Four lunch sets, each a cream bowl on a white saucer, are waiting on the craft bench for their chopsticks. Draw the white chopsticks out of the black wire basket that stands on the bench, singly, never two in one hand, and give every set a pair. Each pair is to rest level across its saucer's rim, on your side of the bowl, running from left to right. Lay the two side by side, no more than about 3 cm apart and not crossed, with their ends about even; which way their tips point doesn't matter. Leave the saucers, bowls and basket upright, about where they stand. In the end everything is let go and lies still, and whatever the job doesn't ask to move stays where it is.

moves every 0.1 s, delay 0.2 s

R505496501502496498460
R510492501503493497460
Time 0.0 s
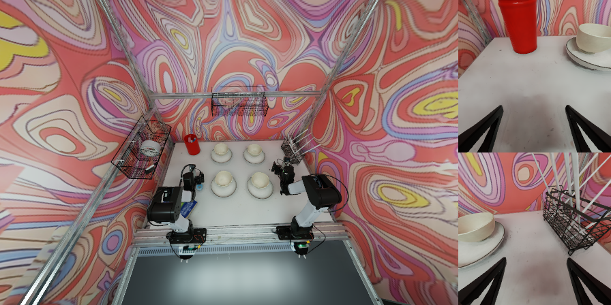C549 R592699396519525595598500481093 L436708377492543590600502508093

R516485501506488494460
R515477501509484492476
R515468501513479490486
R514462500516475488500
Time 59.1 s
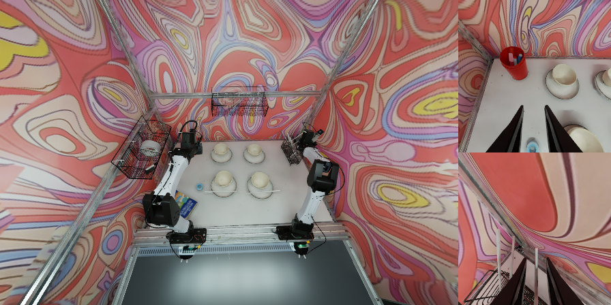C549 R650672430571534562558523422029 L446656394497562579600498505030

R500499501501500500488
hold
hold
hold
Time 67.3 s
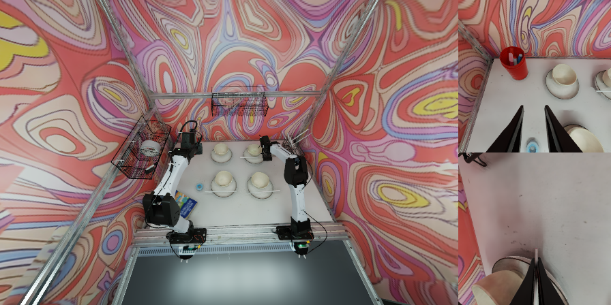C549 R574713421524590536501536407004 L446656394497562579600498505030

R502502491497500496497
R502503491497500497497
R501503491497500497497
R501503491497500497497
R501503491497500497497
R501503491496500497497
R501503491497500497497
R502503491497500497497
R502503492497500497497
R502503492497500497497
R502503492497500497497
R502503492497500497497
R502503492497500497497
R502503492497500498497
R501503493497500498497
R501502494
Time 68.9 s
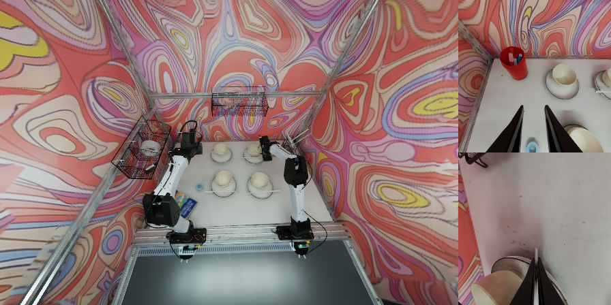C549 R574713420525590535502536407004 L446656394497562579600498505030

R501501496
R501501497
R501501497
R501501497
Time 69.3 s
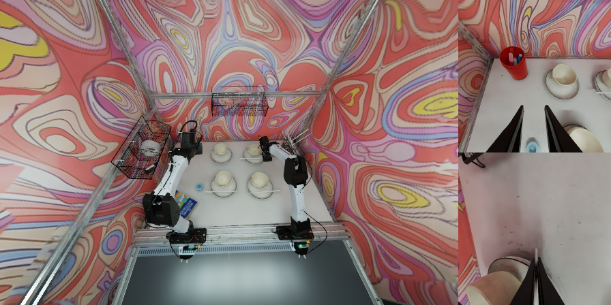C549 R575714419526591533503534406004 L446656394497562579600498505030

R501501498
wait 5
R501500499499500500521
R500500499500500500521
R500500500500500500516
hold
hold
hold
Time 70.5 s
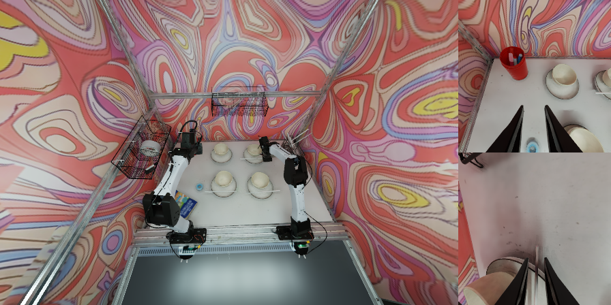C549 R575714419526591533503534406023 L446656394497562579600498505030

R500497500
R500494499
R500484497
R500473496
R501458496502498499500
R501443499504495498500
R505430500507489495500
R508424500508483493500
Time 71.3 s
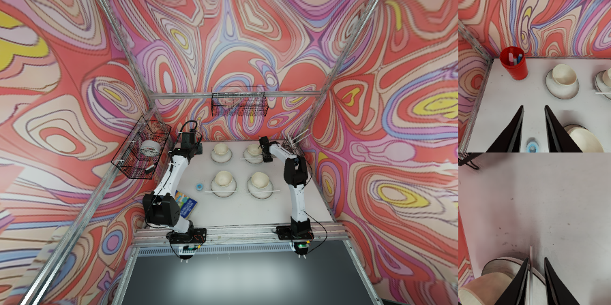C549 R576711416527592530504530405023 L446656394497562579600498505030

R513427499509478490500
R517434499509474488500
R522446499508472487500
R524454503509471487500
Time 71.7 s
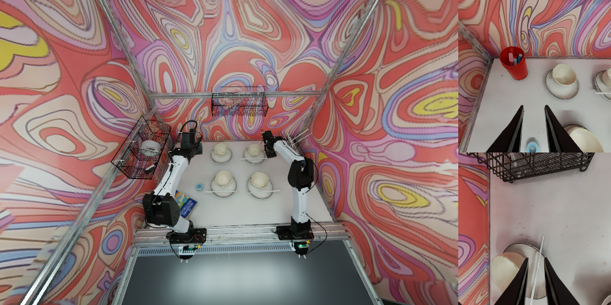C549 R576694415527588539519535408023 L446656394497562579600498505030

R526460508511471488500
R523462510513470490500
R520463512515468491500
R518463514518467492500
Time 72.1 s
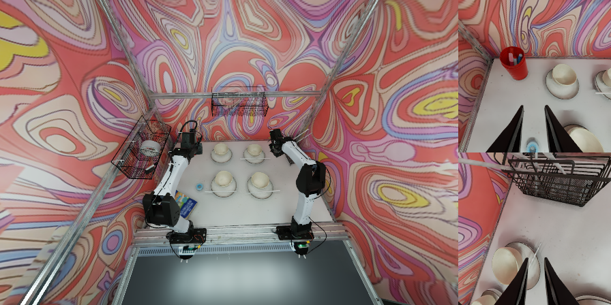C549 R584684413527583548546533418023 L446656394497562579600498505030

R516463516520467491500
R515464517521468491500
R513464517523468490500
R513463516524468489500
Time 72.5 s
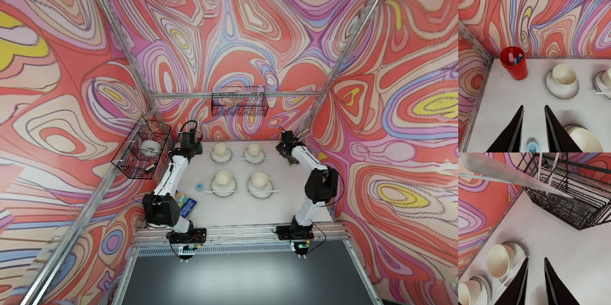C549 R593681412519578560568534435023 L446656394497562579600498505030

R513462514525468488500
R512460514526468487500
R511460513528469486500
R510461511528469486500
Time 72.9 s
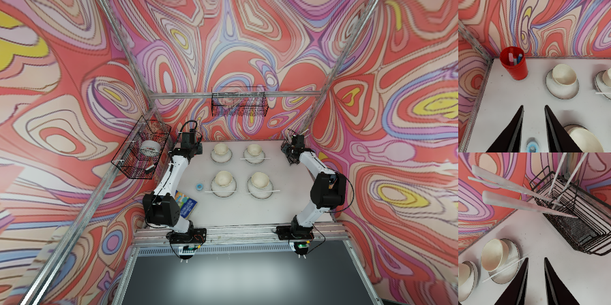C549 R600680412506568573586533462023 L446656394497562579600498505030

R510461510529469486500
R510460509529469485500
R509459506530469485500
R508460504530468484500
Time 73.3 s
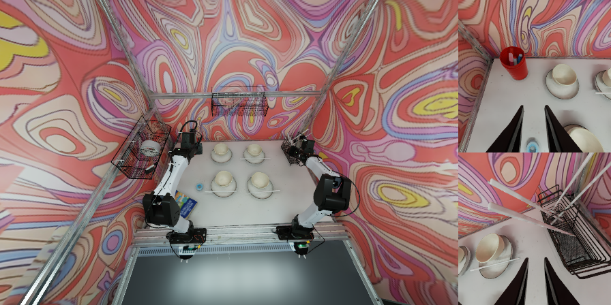C549 R607679412494556583595529487023 L446656394497562579600498505030

R507462502530468484500
R506466500530469484500
R504473499529469485500
R503479497528469485500
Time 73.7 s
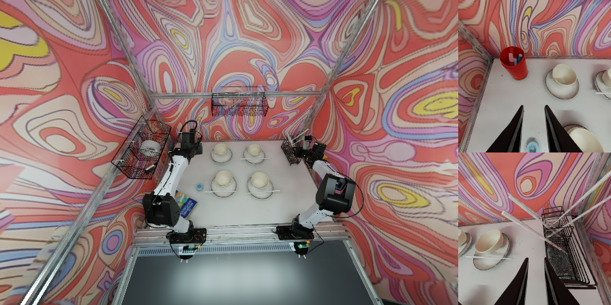C549 R613674411482541589598519511023 L446656394497562579600498505030

R502480497528470485500
R501478495528471484500
R499475496528472484500
R498473497528474483500
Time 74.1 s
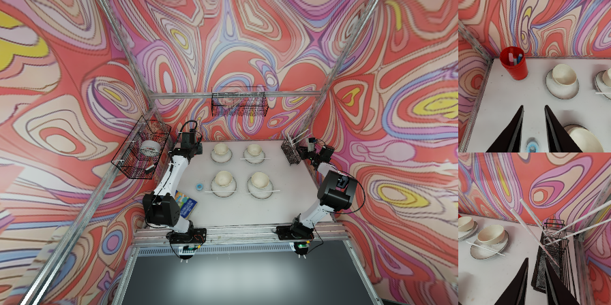C549 R618674410463526589593504538023 L446656394497562579600498505030

R497470500528476484500
R497471500527478484500
R495474501525480485500
R495477502523482486500
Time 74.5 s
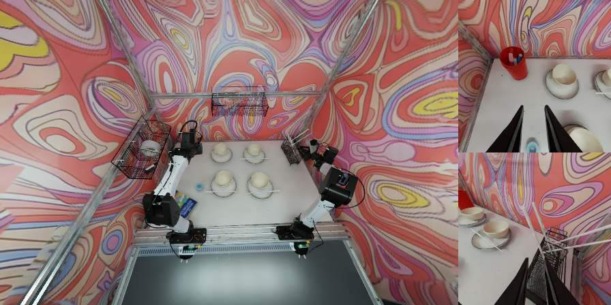C549 R619673410450516585585488552023 L446656394497562579600498505030

R492480504521484488500
R491482506519485489500
R488484509516488490500
R485484511514490492500
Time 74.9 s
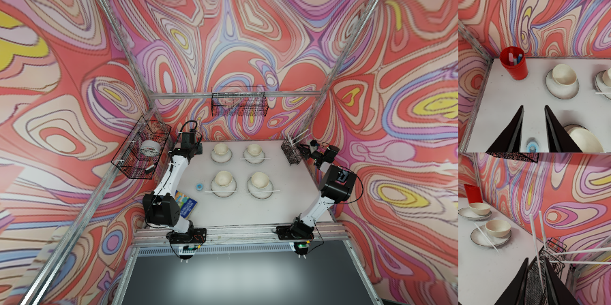C549 R619671412440507579575472560023 L446656394497562579600498505030

R485485508512491493500
R489486504510493495500
R496486500508495496500
R498487499507495496500
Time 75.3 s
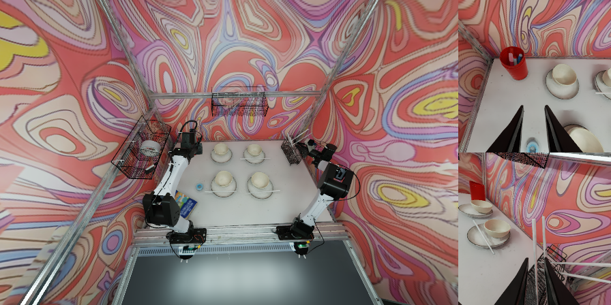C549 R616671415436505577571465561023 L446656394497562579600498505030

R498488499506495497500
R498488499506495497500
R498489498506495497500
R498490498505496498500
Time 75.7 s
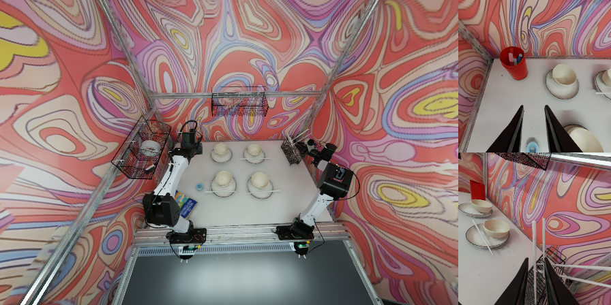C549 R616670415436505577570463561023 L446656394497562579600498505030

R498490498505496498500
R498490498505496498500
R498490498505496498500
R498490498505496498500
R498491499505496498500
R499493499504497498500
R500496500
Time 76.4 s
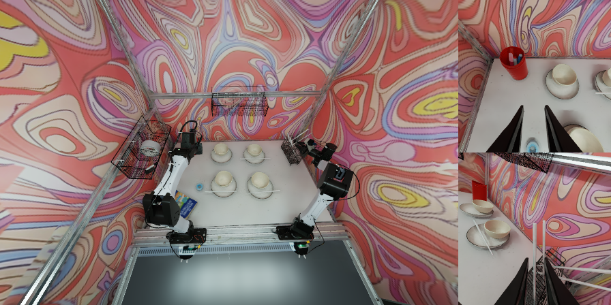C549 R615669415434503575569461561023 L446656394497562579600498505030

hold
hold
hold
hold
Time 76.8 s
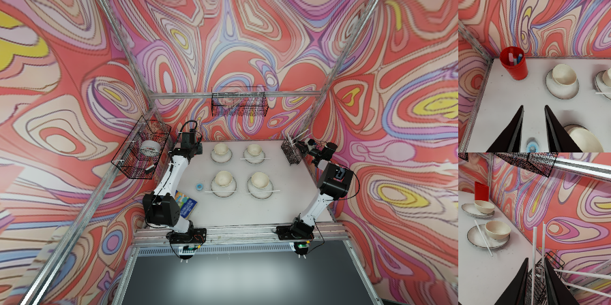C549 R615668415433502574567459562024 L446656394497562579600498505030

R494500507499501500506
R487500513498501500506
R486500513
R484502514497502501500
R488505513496503501500
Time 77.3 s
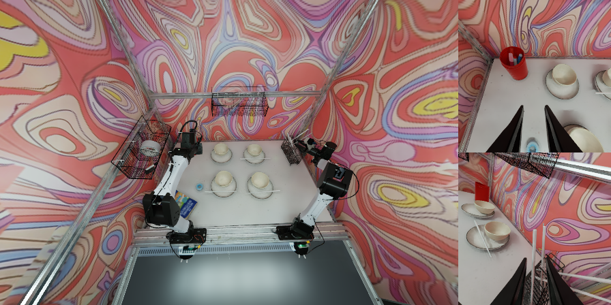C549 R612666417432502573566458562029 L446656394497562579600498505030

R491506513496503502500
R492505513496503502500
R493505511496503502500
R493503509496503502500
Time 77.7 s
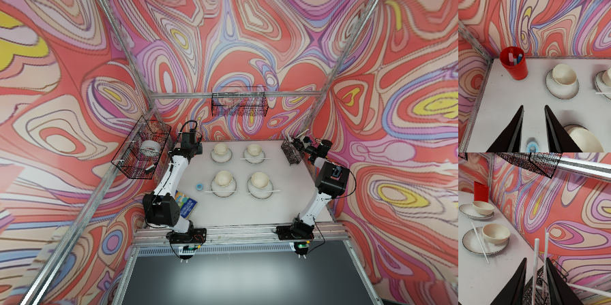C549 R608667420432503573566458562029 L446656394497562579600498505030

R493502509496502501500
R493503509496502502500
R494503508496502501500
R495505506496502502500
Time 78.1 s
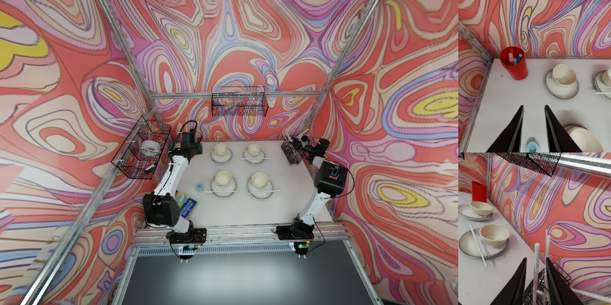C549 R606667422433503574566459562029 L446656394497562579600498505030

R497505504497502502500
R499505503497502501500
R499504503498502501500
R499503502
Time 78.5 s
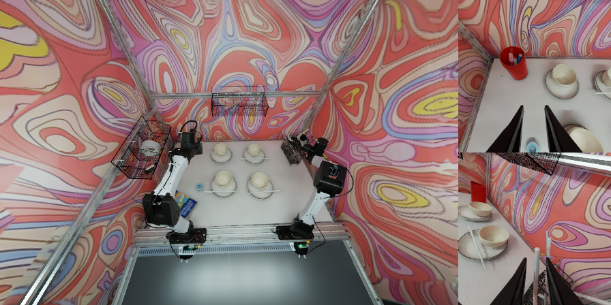C549 R605667423433504574567460562029 L446656394497562579600498505030

R499503502
R499503502
R499503502
R499503502
R498503502
R498503502
R498503501
R499503501
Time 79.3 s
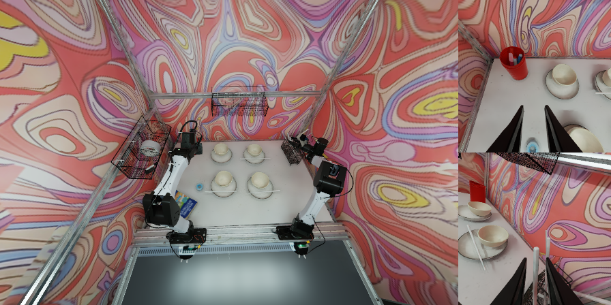C549 R605667423434504575567460562029 L446656394497562579600498505030

R499503501
R499503501498501501471
R499503501498501501471
R499503501498501501489
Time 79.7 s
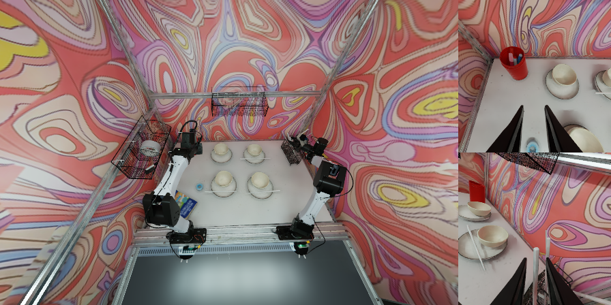C549 R605667423434504575567460562012 L446656394497562579600498505030

R499503501498501501494
R499503501498501501494
R499503501498501500494
R498493500
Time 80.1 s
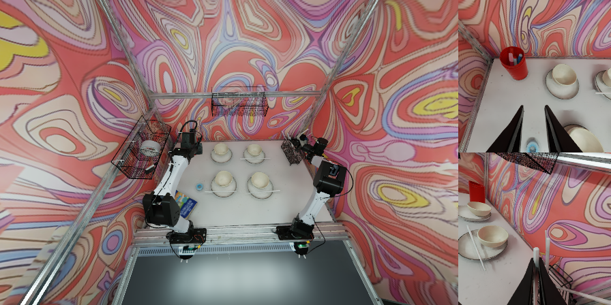C549 R605667423434504575568460562007 L446656394497562579600498505030

R497482500499500500494
R492467498500499499494
R487452494502498497494
R479442489504498494494
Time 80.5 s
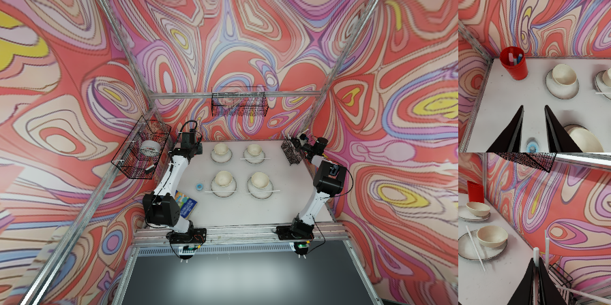C549 R605666424434505575568462562007 L446656394497562579600498505030

R473435484506498492494
R467438481507498489494
R464447481507498487494
R460458480505499485494
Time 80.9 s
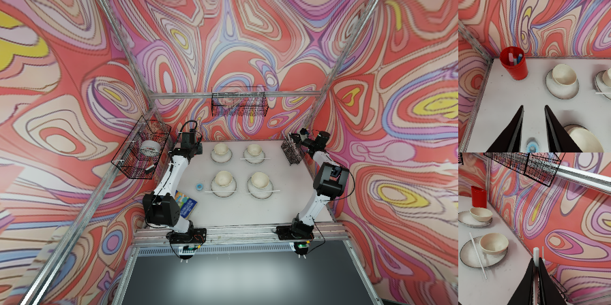C549 R598650422432506573564456563007 L446656394497562579600498505030

R459465479504499484494
R456471476501499484494
R456474473500499485494
R449481470494498487494
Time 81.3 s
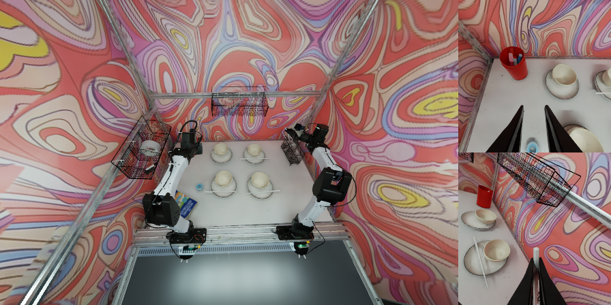C549 R587641418431511572556446562007 L446656394497562579600498505030

R443487467489497488494
R436496465483497490494
R434504463478498490494
R435513461476499489494
